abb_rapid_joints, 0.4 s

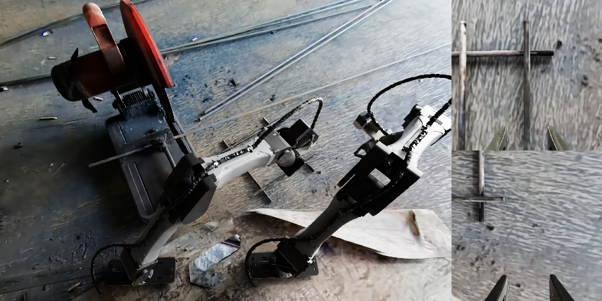R joints -52 120 109 -77 -26 -84, 308 -491 128, 36 24 -90, 53 -85 -2, 39. L joints -58 132 114 -44 1 1, 296 -269 85, 25 -42 -88, -86 -51 0, 37. Camera -101 -32 842, 52 -3 -86, -5 -100 0
T_ROB_R: MoveAbsJ [-52.4,120.2,109.2,-77.5,-25.6,-83.7], vmax, fine, tool0;
T_ROB_R: g_MoveTo 38.5;
T_ROB_L: MoveAbsJ [-57.8,131.5,114.2,-44.1,0.7,0.9], vmax, fine, tool0;
T_ROB_L: g_MoveTo 37.3;

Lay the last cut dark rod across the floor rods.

T_ROB_R: g_MoveTo 38.4;
T_ROB_L: MoveAbsJ [-57.8,116.8,104.1,-52.8,0.5,1.0], vmax, fine, tool0;
T_ROB_L: g_MoveTo 37.6;
